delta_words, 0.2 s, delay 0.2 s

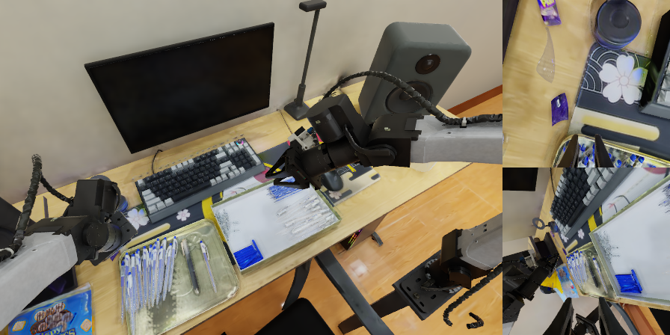R 51 450 344, -75 66 10, 65 75 -11, 27. L -324 580 258, -25 89 37, 70 -10 71, 17. Camera 644, 0 77 64, 100 0 0

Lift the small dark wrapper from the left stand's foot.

R close 1 L left 18 down 9 away 4 tipaway 4 ccw 2 tipleft 6 open 21
